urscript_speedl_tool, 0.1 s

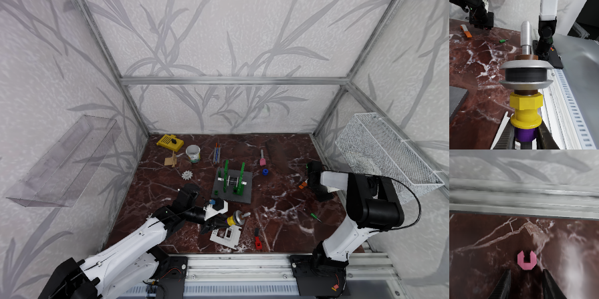R 519 782 346, 66 75 2, 6 -3 -100, 34. L 10 644 178, 92 38 -11, -4 -20 -98, 22. Camera 800, 0 77 64, 100 0 0

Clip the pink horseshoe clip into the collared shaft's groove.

speedl(in_tool([0.002, 0.002, 0.008, 0.00, 0.00, 0.00]), a=5) # right
rq_move(163) # right
speedl(in_tool([0.000, 0.000, 0.000, 0.00, 0.00, 0.00]), a=5) # left
rq_move(225) # left
